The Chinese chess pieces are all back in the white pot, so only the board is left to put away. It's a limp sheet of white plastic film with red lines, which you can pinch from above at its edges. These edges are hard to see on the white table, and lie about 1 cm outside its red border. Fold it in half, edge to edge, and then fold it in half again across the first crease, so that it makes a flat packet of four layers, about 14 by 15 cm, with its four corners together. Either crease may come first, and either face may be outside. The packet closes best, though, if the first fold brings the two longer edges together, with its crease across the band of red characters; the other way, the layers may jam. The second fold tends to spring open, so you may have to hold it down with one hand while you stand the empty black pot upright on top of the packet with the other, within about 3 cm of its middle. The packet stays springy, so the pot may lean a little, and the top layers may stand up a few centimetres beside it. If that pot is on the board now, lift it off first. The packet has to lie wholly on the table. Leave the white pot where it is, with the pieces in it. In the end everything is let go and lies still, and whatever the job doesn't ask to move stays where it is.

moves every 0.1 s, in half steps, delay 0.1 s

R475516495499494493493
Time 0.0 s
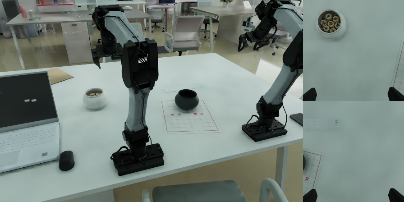C532 R622584509485588546596502529095 L453587457489590543595497531095

R450532490498488486493
R434542487499484480500
R436538489503486479493
R442532494508490478493
R444530495508492478500
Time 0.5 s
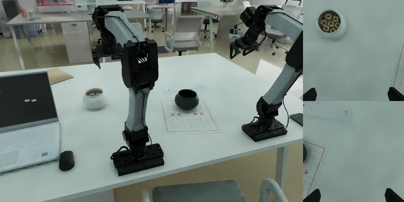C532 R609592506487591539591494542084 L453587457489590543595497531095

R442532496508492478493
R442536499505492478493
R443544501503492476500
R442546499503492476493
R441544498503490476493
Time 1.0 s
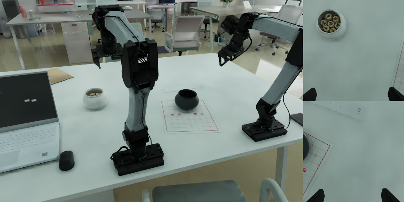C532 R595600503495592539582482554074 L453587457489590543595497531095

R441542498503490476500
R439542499503490476493
R438542497503488476493
R438538497505488478500
R433534499508488478493
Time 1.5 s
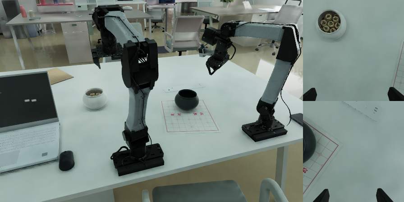C532 R581611500504593537571471564063 L453587457489590543595497531095

R432530500508486478493
R432528500506486479500
R433532499505486478492
R435532497505486478493
R442530496505486478500
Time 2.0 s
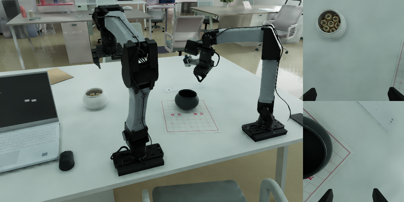C532 R565620498512592538558463572052 L453587457489590543595497531095

R465520498505490481500
R475514498504492483493
R479508500504494483493
R477510498504492483500
R482512497503492482500
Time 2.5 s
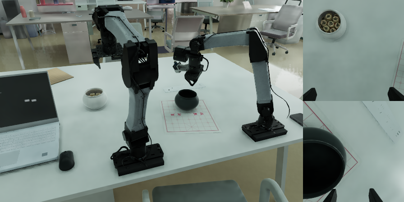C532 R554625498515591540550458576044 L453587457489590543595497531095

R492512496501494483500
R496506498501496483500
R496504498503496485500
R497504497503494485500
R497506497503494485500
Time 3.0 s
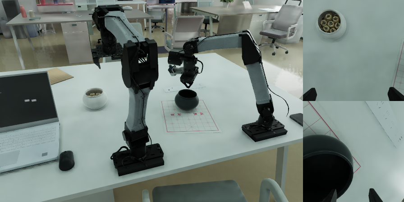C532 R550628497517590540546456578044 L453587457489590543595497531095

R500504497501494486500
R503500500502496487500
R508498501501498489500
R510498499501498489500
R510498499501498489500
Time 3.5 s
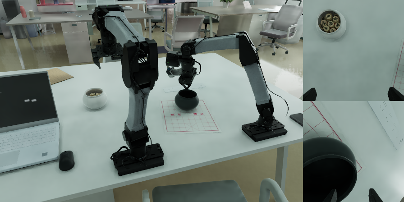C532 R548629497518590541544456578044 L453587457489590543595497531095

R511498501501498489500
R510498499502498490500
R507498499502498493500
R504498499
hold
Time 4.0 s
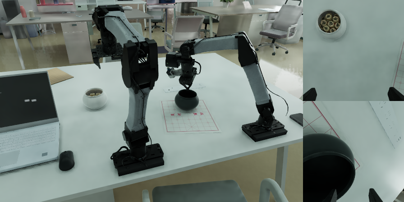C532 R549629496522588541541453578044 L453587457489590543595497531095

hold
hold
hold
R509526511
R517548517
R520552517
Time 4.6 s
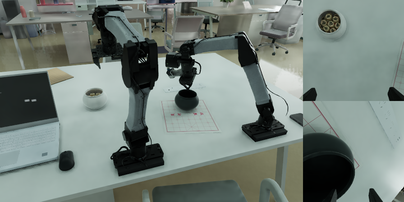C532 R550631496523588542539453579044 L453587457489590543595497531095

R517544523
R506528529503502510500
R505526527503502510500
R505522525502502509500
R504516520502502509500
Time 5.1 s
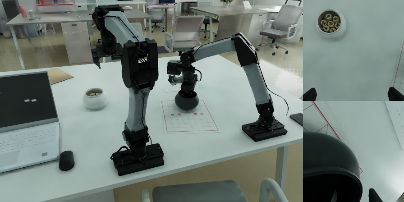C532 R553641499525588541538453579044 L453587457489590543595497531095

R503510516502502506500
R505510512502502506500
R505512512
R509514511
R509514514
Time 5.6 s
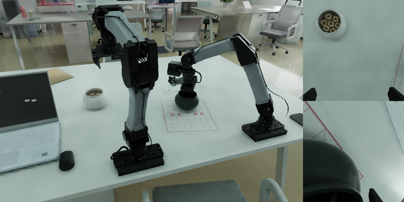C532 R553643501523588541539453579044 L453587457489590543595497531095

R510514515
R509512514
R508508509500502503460
R508506506500502503460
R507504505500502503479
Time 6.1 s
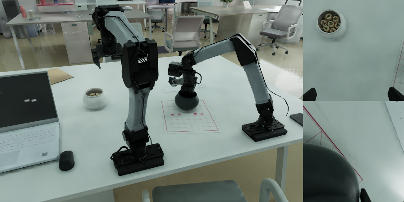C532 R554645502522588542539452579015 L453587457489590543595497531095

R507506502498502501492
R507506502498502501492
R508506501498502501492
R508506501
R508506501
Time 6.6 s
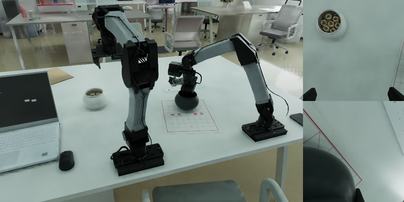C532 R554645503522588543539452579009 L453587457489590543595497531095

R506506500
R507506499
R507506499
R507506499
R507506499
R507506499
R522480508
R537456516
R546436521
R562430527
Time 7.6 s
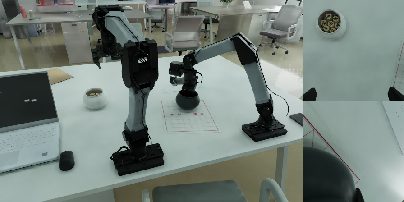C532 R558644505524588541540452578009 L453587457489590543595497531095

R567432530
R571442529
R571460534501496504492
R566470538501494507492
R562476539501494507492
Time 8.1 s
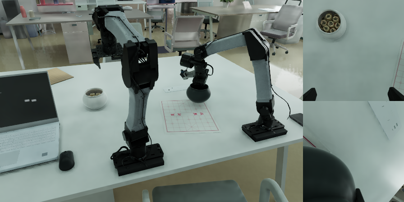C532 R573637511527588539540453578009 L453587457489590543595497531095

R560474543503494510492
R556474545506492510492
R556474545506492510492
R556472547508492509492
R555474550508492509492
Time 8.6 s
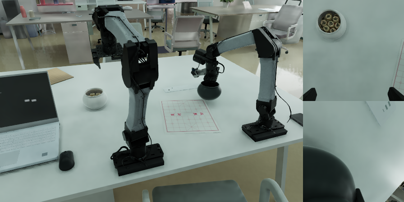C532 R589637518527589538541454579009 L453587457489590543595497531095

R554474549508492509492
R550480547508492509492 L519522505494502500493
R546486545508490509492 L540544508490506498493
R542490543508490509492 L556562510487506498500
R529502538508490509492 L557562509487504500492
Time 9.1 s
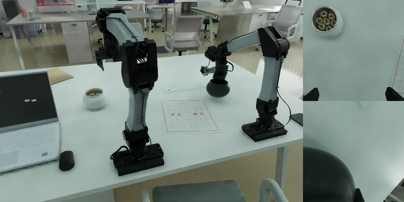C532 R604639526527589537541455579009 L457591459491592539596497528088

R516508534509492508492 L553554510491502502492
R505514530511492509492 L550550510491500502495
R496510527511494509492 L550554510491498502492
R492506525509494508492 L550556510491498502492
R490502522509496508492 L549558511490498501500
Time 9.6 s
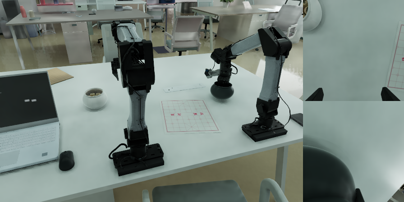C532 R611644529525589537540455580009 L470604461495595530598498521075

R487504519508496506492 L549560511490500501492
R489506515505498506492 L550562516487500500492
R488506513505498506492 L551568514486500502500
R488502513505498506492 L551568514484500500492
R489500512505498506492 L552570512486500502492
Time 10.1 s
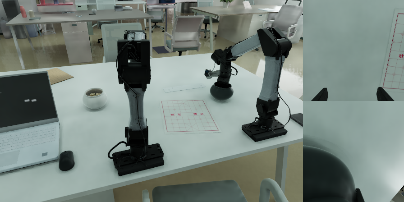C532 R611645530524589539539454580009 L482616463497597523599499516064

R491500511504500505492 L550566510487500500500
R489500509502500506535 L553568510487500500492
R491500508502500506535 L553568510484500500492
R491500508502500506525 L552568512484500500500
R486476496 L553570510484502500492
